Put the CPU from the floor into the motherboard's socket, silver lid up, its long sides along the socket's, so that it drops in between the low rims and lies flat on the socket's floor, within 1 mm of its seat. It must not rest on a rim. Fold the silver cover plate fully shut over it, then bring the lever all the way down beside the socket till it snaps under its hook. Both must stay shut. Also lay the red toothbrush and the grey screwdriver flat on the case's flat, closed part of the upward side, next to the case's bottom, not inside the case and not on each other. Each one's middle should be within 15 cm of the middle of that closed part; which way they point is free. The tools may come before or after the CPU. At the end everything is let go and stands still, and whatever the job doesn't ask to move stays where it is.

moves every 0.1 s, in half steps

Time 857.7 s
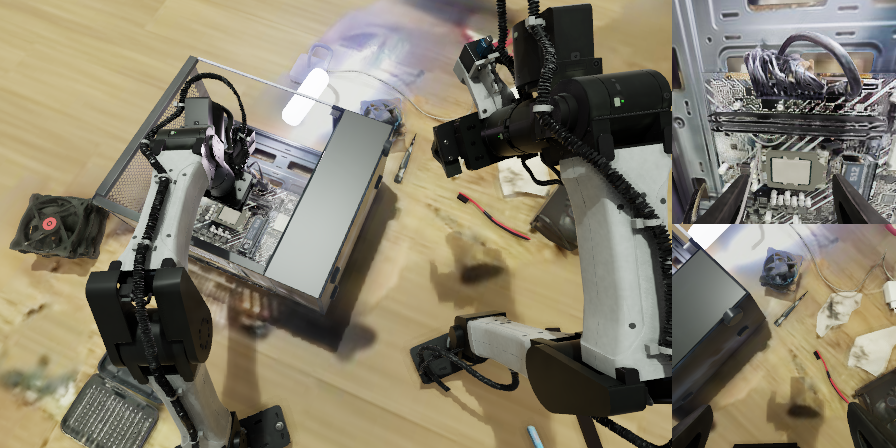C569 R545623329484589543593499536094 L447678331503599517593503462059

L587498455484504456500
L580508457483504455500
L575510463484504456500
L565518467486502461500
L558528469486502468500
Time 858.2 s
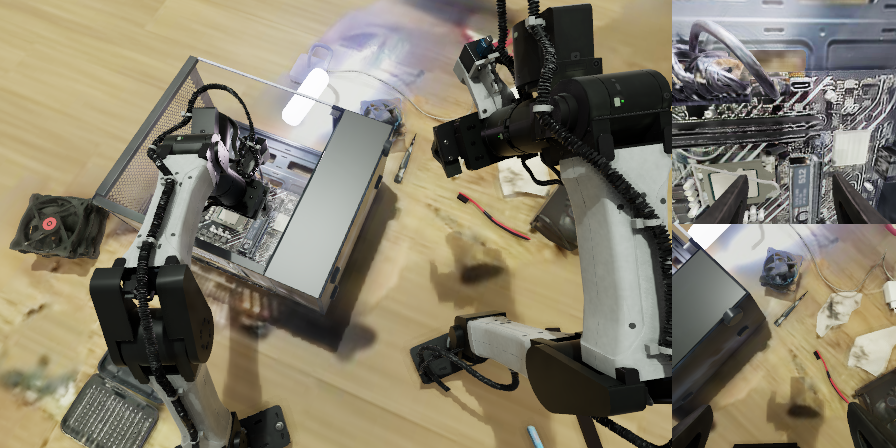C569 R545623329484589543593499536094 L457682326523597509590482461059

L543520477489502475500
L533510490495500482500
L526504496497500488500
L521504496496500489500
L519504495496500489500
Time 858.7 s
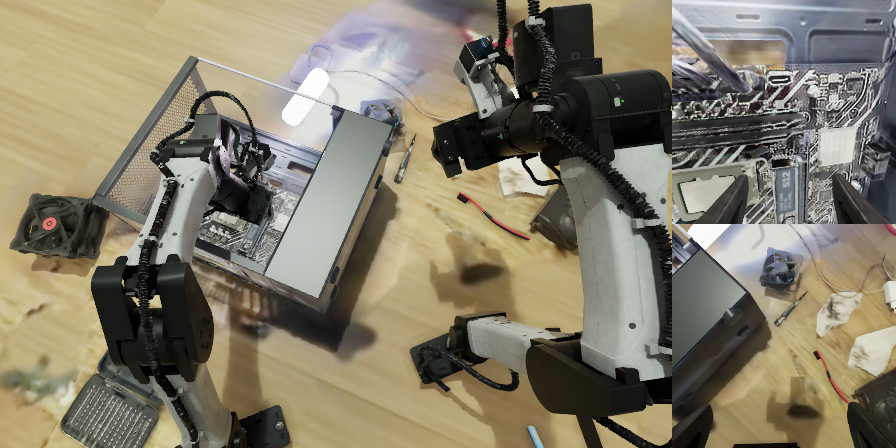C569 R545623329484589543593499536094 L459683325528596507589476461059

L519504497498500490500
L517506496497500492500
L512506497
L510506498
L505506498
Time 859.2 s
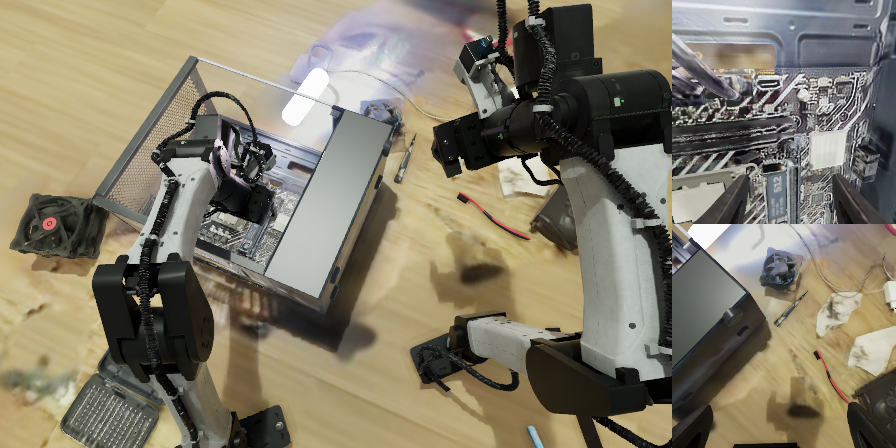C569 R545623329484589543593499536094 L461683324532594506588472462059

L505504498
hold
hold
hold
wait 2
L501506498
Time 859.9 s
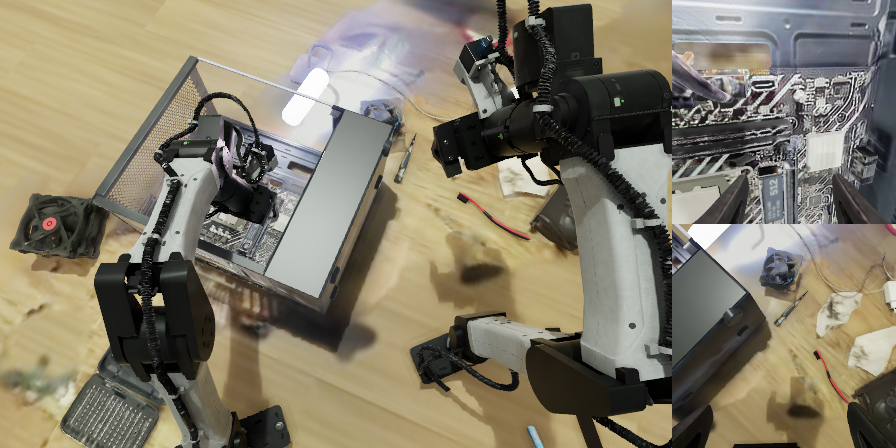C569 R545623329484589543593499536094 L461684324533594506588472462059

L502512496497500501500
L503516497
L503518503
L502520505
L500526504
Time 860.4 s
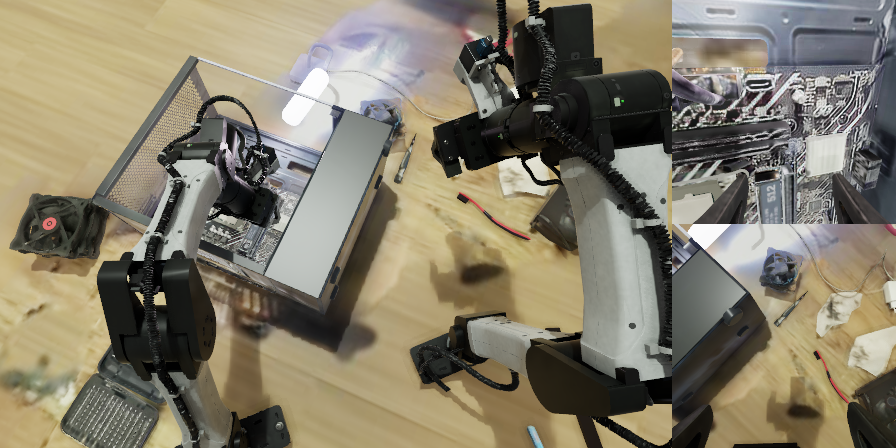C569 R545623329484589543593499536094 L462685324533594505588471462059

L501524503
L499520502
L496500498
L495480498499500506500
L482460501502500514500
L472440505508498521500
L458420510510498531500
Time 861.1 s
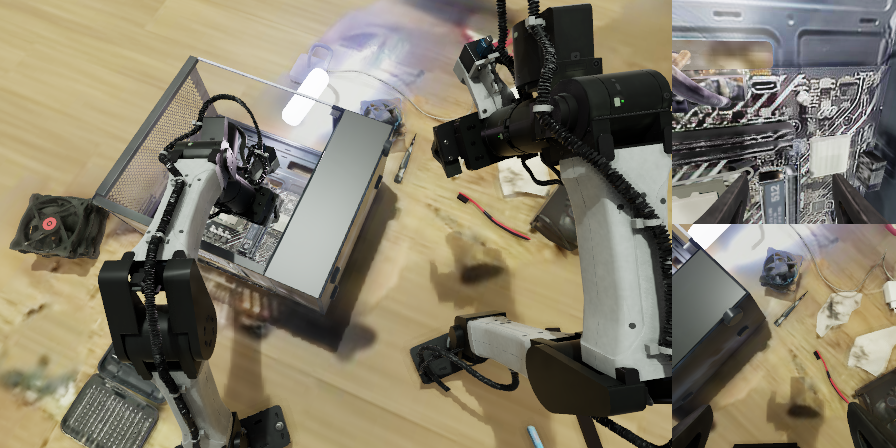C569 R545623329484589543593499536094 L461685324530595505589474462059

L447404512514496537500
L457412509513496530500
L469426502512498523500
L479440493509498515500
L484444493509498510500
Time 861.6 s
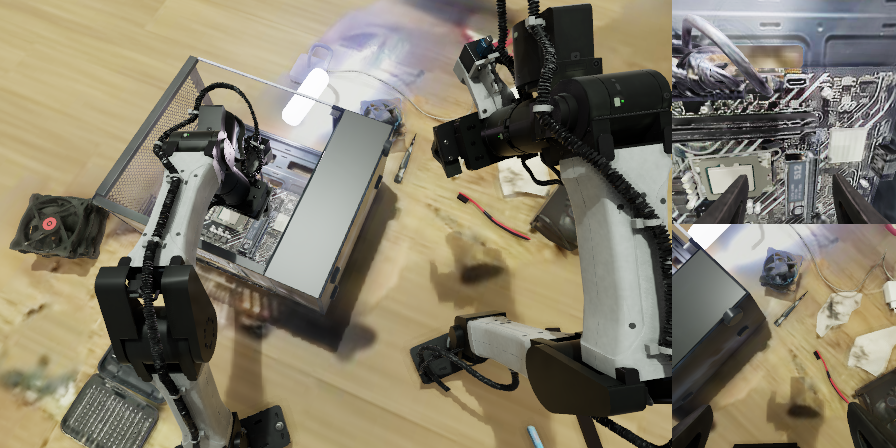C569 R545623329484589543593499536094 L457680326519598508591486462059

L486444496509498508500
L487444494508500508500
L490450498508500506500
L493464501507500505500
L495484502
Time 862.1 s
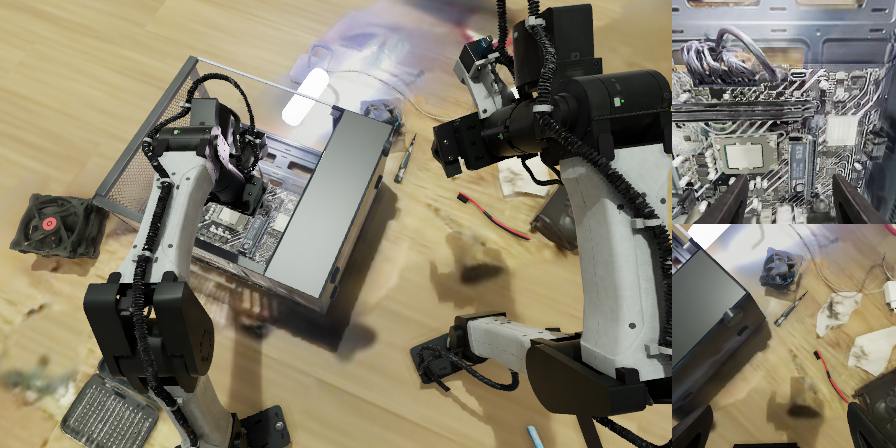C569 R545623329484589543593499536094 L455673326515598512592491462059

hold
L499506502
L501506503
L501506503
L501506503
L501506503
L501506503
L501506503
L501506503
L501506503
R518526499495494498495 L501476503504496500500
R536552498487486494495 L498446504508490501500
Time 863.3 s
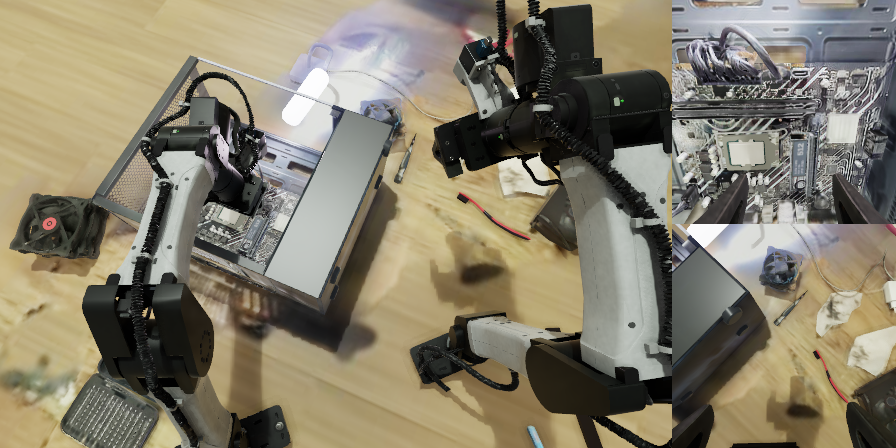C569 R547625329485590541593499536091 L455672326514598513592491462059

R560592498479474488490 L497398503516482503490
R571612498475464487492 L495358498522476505490
R575626503473454488488 L491334485524472506488
R576630505473450488492 L488326477525468507493
R576632507476446485488 L474350454520466504500
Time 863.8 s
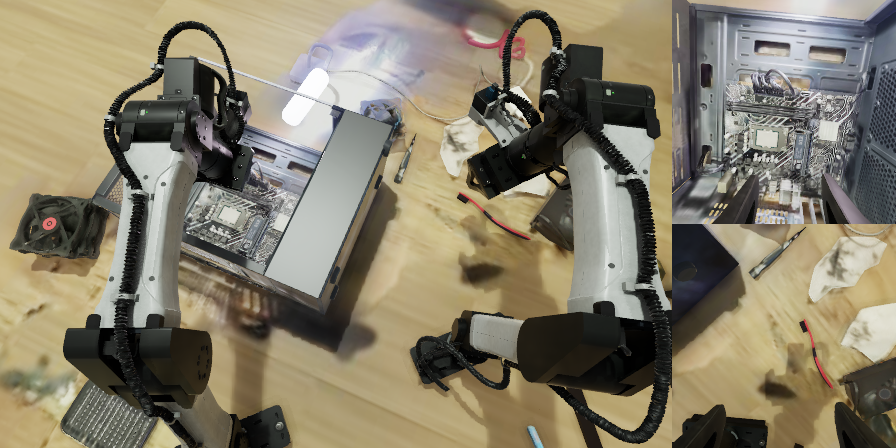C569 R564648327489597519587500549074 L455646329509595531596499473044

R576630505477444483492 L463380436514466504500
R583630506478444480488 L443414407509464500512
R592630505478446475492 L427430393510464498512
R582610501480454476492 L406448376511462496518
R568588499483462479500 L403458372511462496512
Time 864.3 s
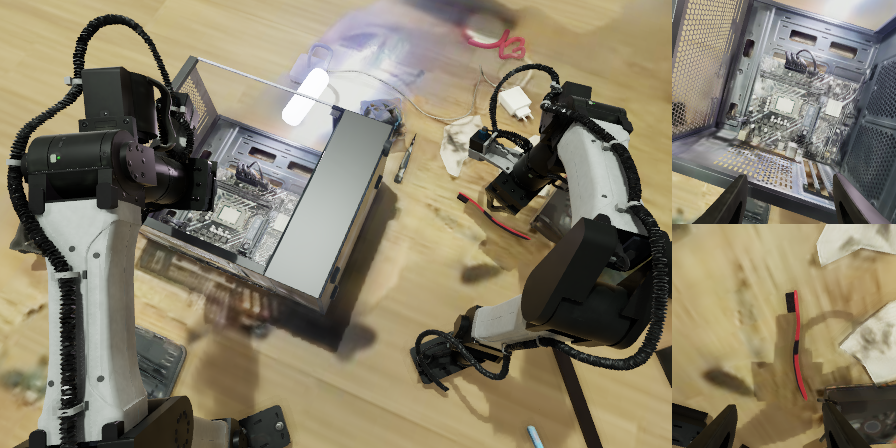C569 R579672328495600502571502571059 L443630311502592539600500493063

R544550500491472485500 L408468376511460496518
R524526495495482491500 L415472381513458495512
R510514491493490495500 L416476382514456493517
R506510487493494497500 L419476381514454493511
R503510484492496499500 L438480403512464492511
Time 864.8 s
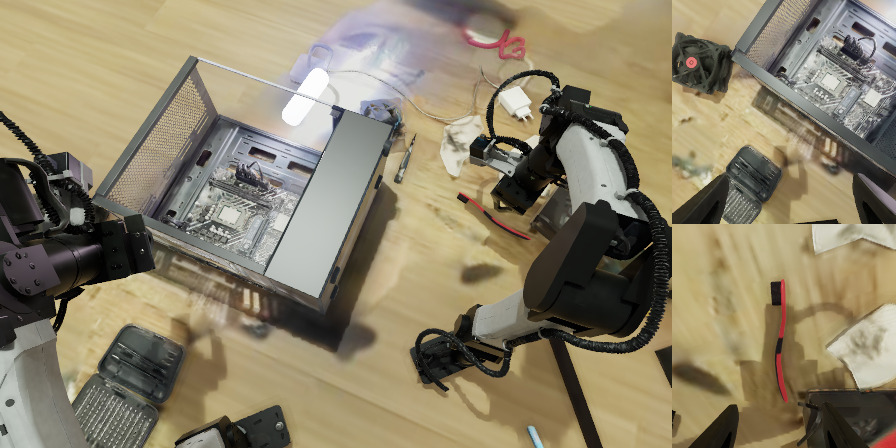C569 R583676329500600502564498577058 L424623286489588546597500525089

R503510484492496499500 L459488425510474493506
R500510485491498500500 L485500460503488493500
R501508487493500501500 L499508482501498494500
R500506489 L505510493501504494500
R500504491 L505508498
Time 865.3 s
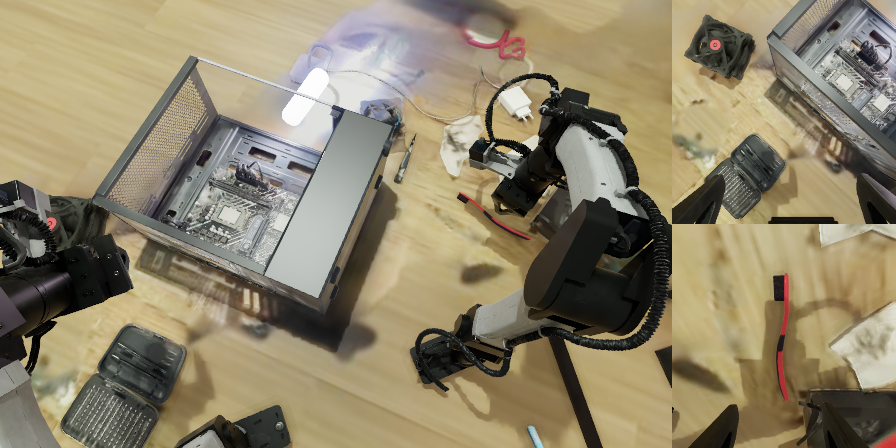C569 R584677329500600501563499577058 L420621279486587547594497534093

R497502492 L503508497
R497500492 L503508497
R497500492 L503508497
R496500494 L503502499
R497500497 L503498499
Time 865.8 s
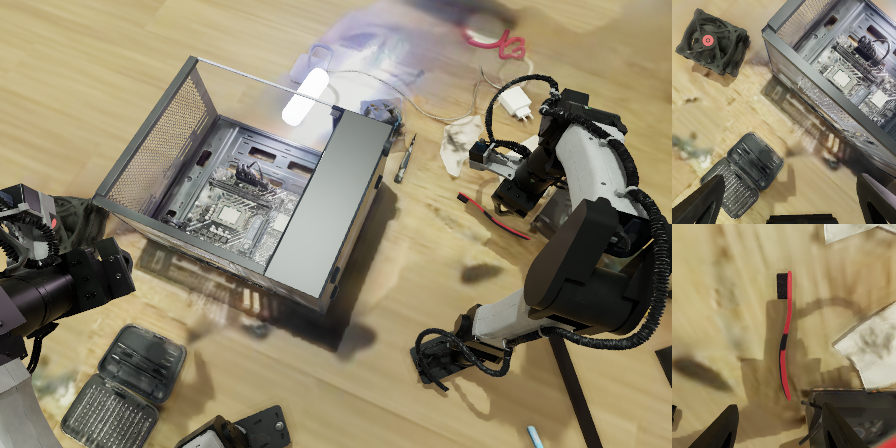C569 R583677328500600499563501577058 L420622279489588547595495532093

L500494500
L498496499
hold
hold
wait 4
R504534500501508498500
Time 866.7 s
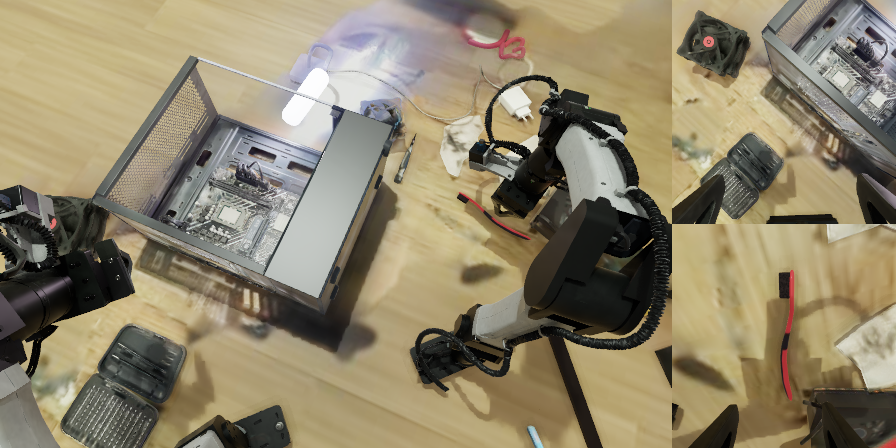C569 R583677327500600499563501577058 L420622279489587548595495532093

R507566499501514498500
R510588502503518499500
R519590517508520497500
R521570531514516493500
R519554537517512492500
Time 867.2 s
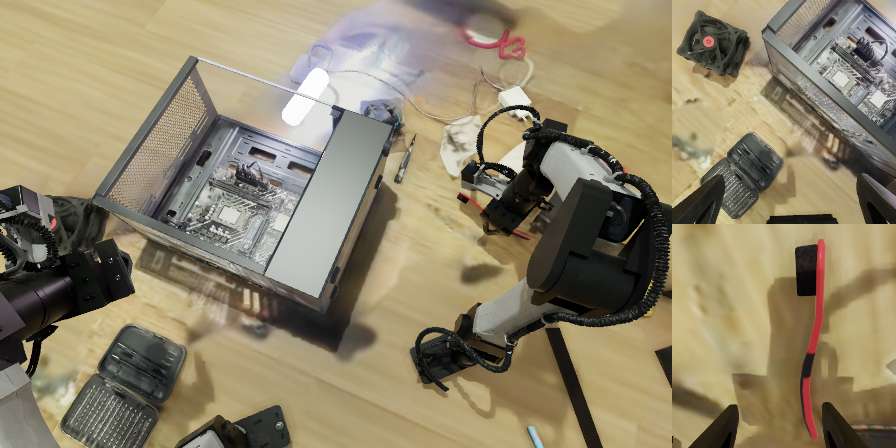C569 R583693323497600492569508572058 L420622279489587547595495532093

R515536535517508492500
R514526532516506494500
R512522527513504495500
R511520525511504496500
R510514522509504495500
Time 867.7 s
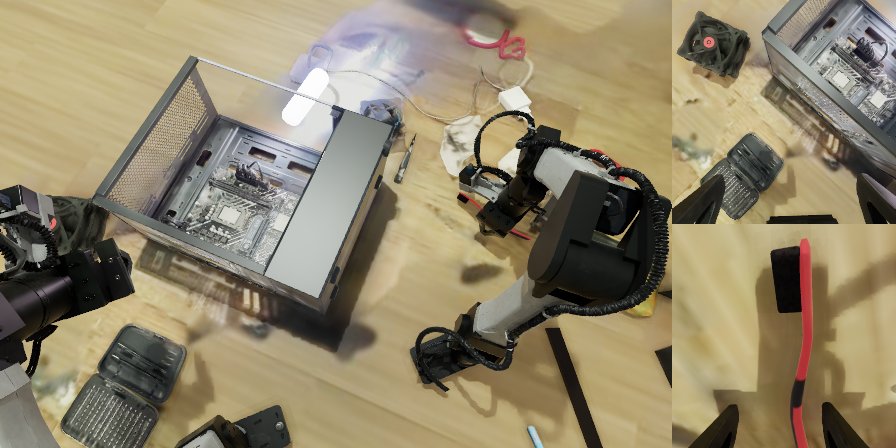C569 R584698325499600495570505571058 L420622279488587548595495532093

R509508519509504495500
R510504517509502495500
R509502515508502497500
R509500515508502497500
R509500515508502497500
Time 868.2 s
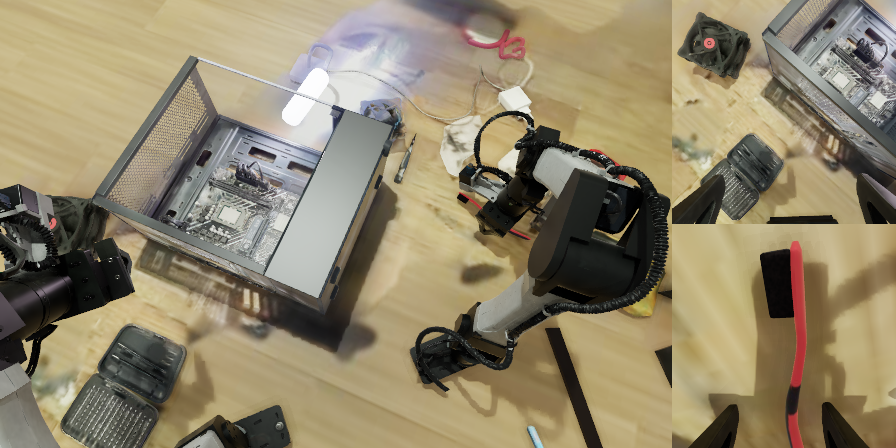C569 R584699326499600496570503571058 L420622279488587548595495532093

R507500514506502496500
R505500509
R504500506
hold
hold
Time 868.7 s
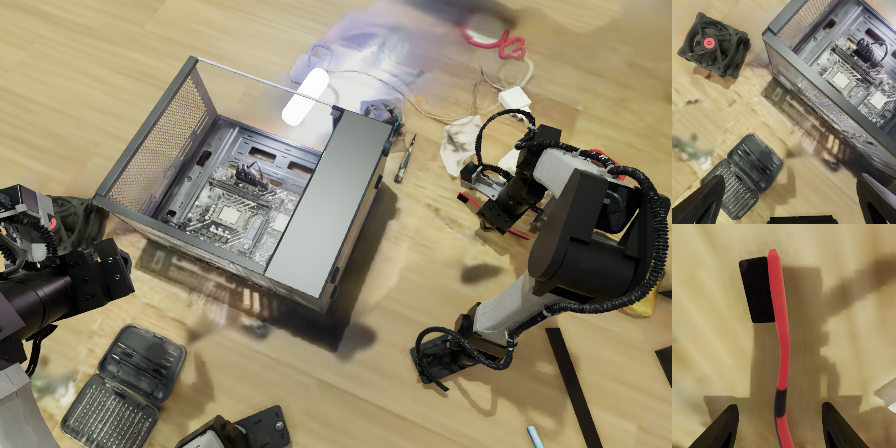C569 R585699327500600499571501570058 L420622279488587548595495532093

hold
hold
R498500499499500502460
R498500499499500502460
R498500499499500502460
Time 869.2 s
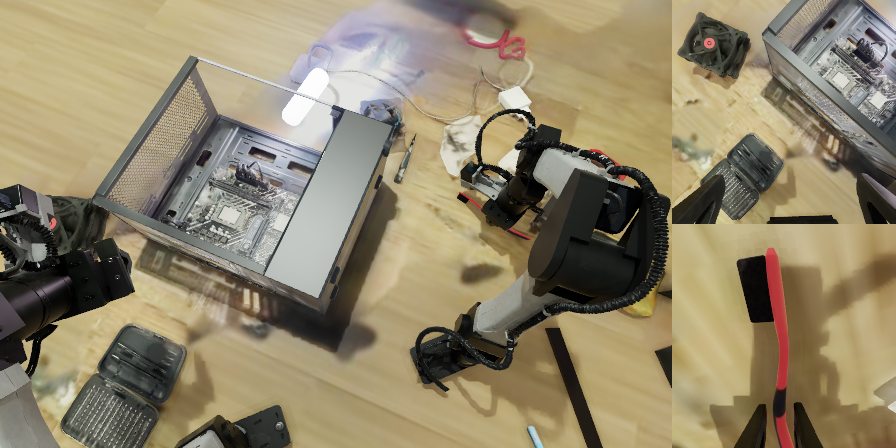C569 R585699327501600499571500570014 L420622279488587548595495532093

R498500499499500502480
R498500499499500502493
R498500499500500500493
R498500499500500500493
R499476497
R498452499
R496404498
R497360503
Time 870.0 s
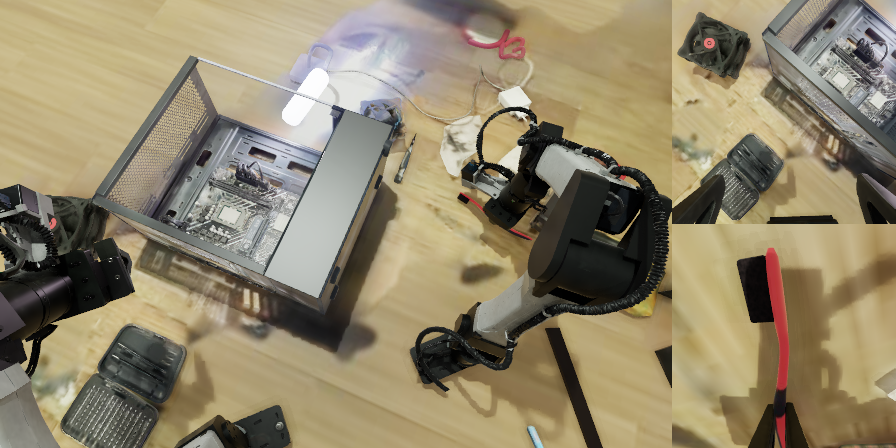C569 R584697326500600496571503570008 L420622279488587548595495532093

R470338498504512500493
R438342482501526503493
R397362457492540509493
R371376445488550512493
R361378443489560515493
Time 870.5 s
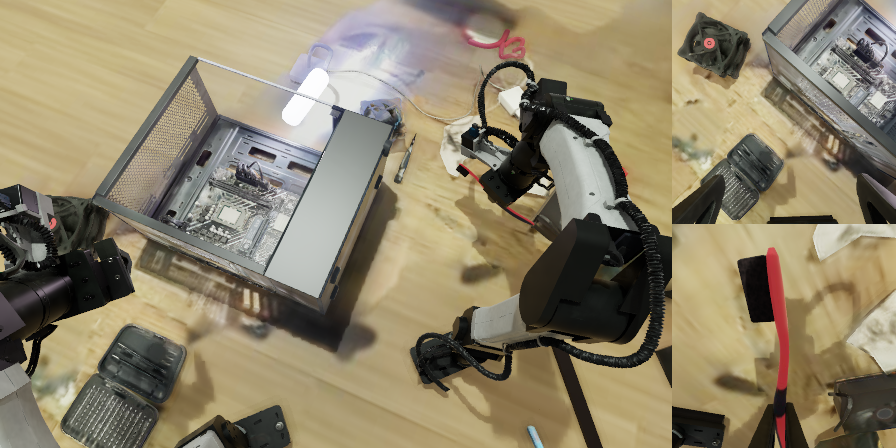C569 R572669327500600499581501558008 L420622279488587548595495532093

R358376444492566514493
R359376447494570515493
R360382445494572515493
R358394440495574517493
R358402440496574518493
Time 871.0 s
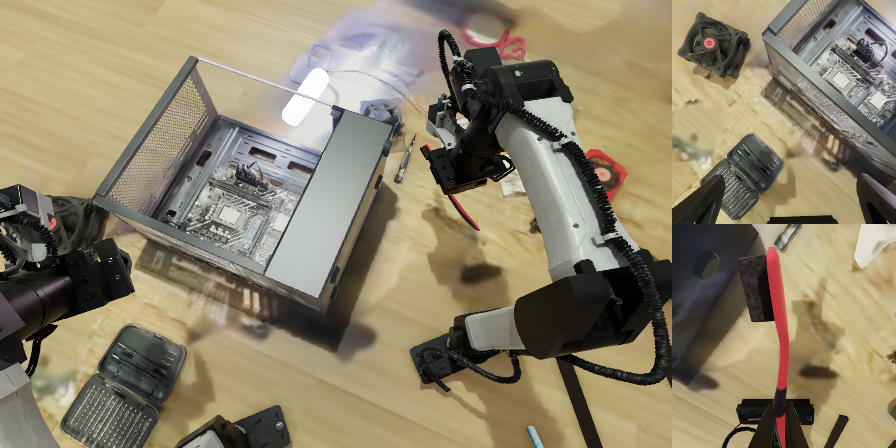C569 R543650321494600498596506528008 L420622279488587548595495532093

R355414438498574519493
R353422442498576519493
R350438443496576518493
R351450447494576515493
R348466453490576513493
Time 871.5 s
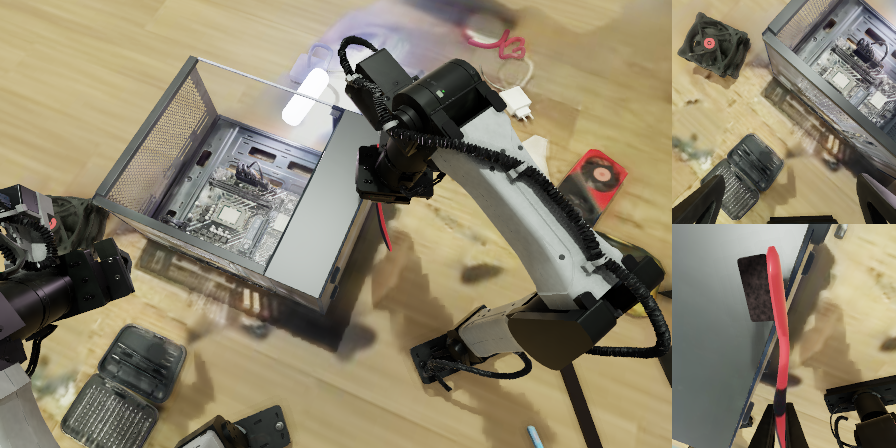C569 R511638312485599503599515493008 L420622279488587548595495532093

R346474458493576512493
R370486467495568507493
R394492477499562502493
R441512494500546491493
R475528502500530485493
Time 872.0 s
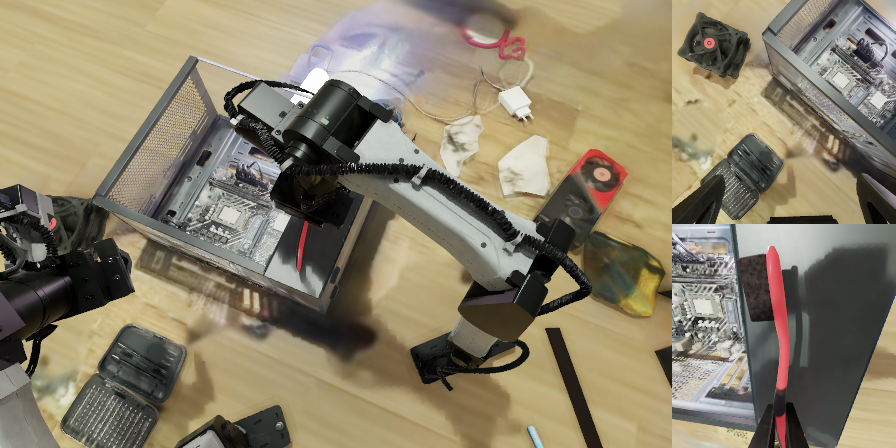C569 R487640306486599501591513462008 L420622279488587548595495532093

R500528504500518485493
R507522503501510487493
R507520499501504487493
R508522497501500487493
R505520498500500489493
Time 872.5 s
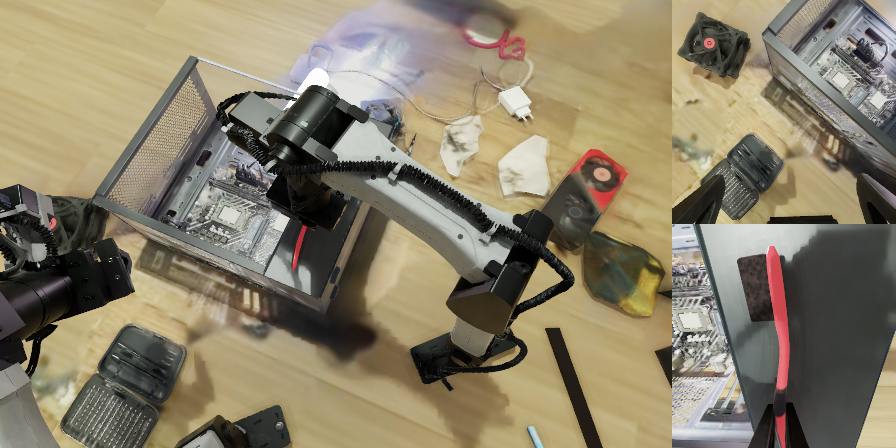C569 R487644306492600500589507455008 L420622279488587548595495532093

R505516498501498492493
R503510499504498495493
R503506499
R503504499
R503504499
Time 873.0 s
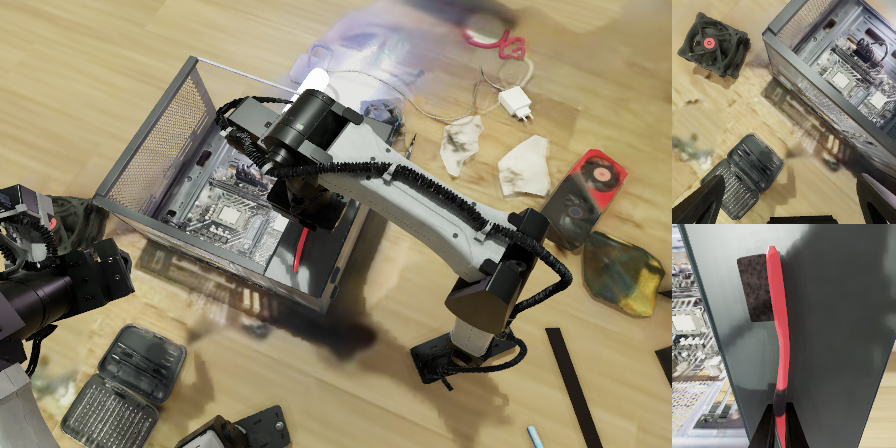C569 R488646306494600499589505455008 L420622279488587548595495532093

hold
hold
hold
hold
hold
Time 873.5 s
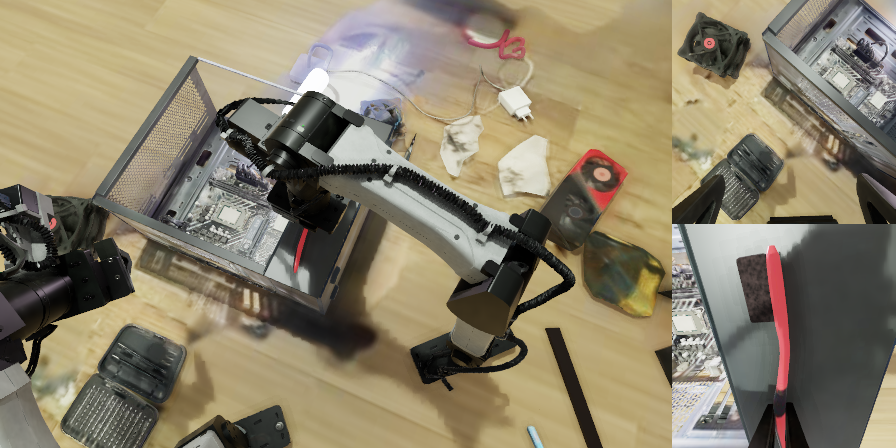C569 R488646306494600500589506456008 L420622279488587548595495532093

hold
hold
hold
R501502498499500497525
R501502498499500497525
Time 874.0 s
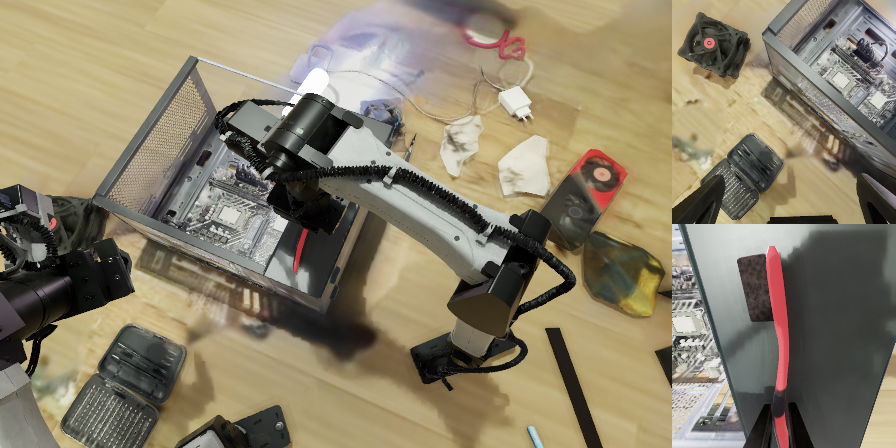C569 R487646306494600502590507456021 L420622279488587548595495532093

R500500500498500499519
R500500500500500500500
hold
hold
hold
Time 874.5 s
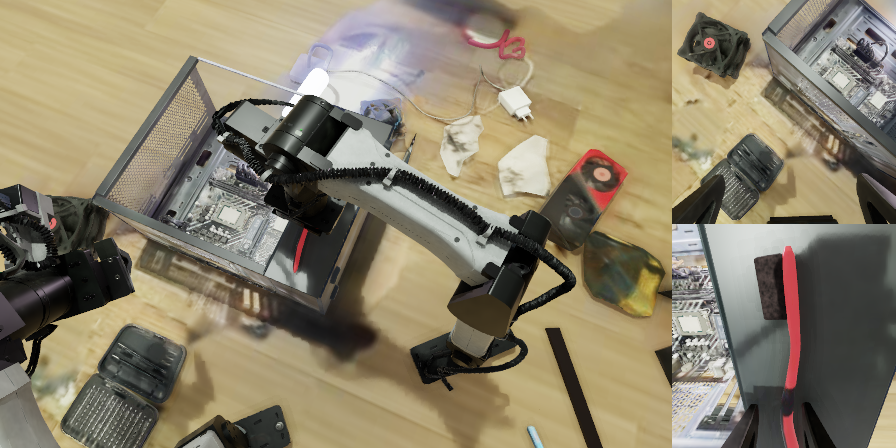C569 R487646307493600503590508457030 L420622279488587548595495532093

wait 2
R500478500500500504500
R500456500503500508500
R511434516509502515500
R520414533514504524500
R551426568513506519500
R581438599511508516500
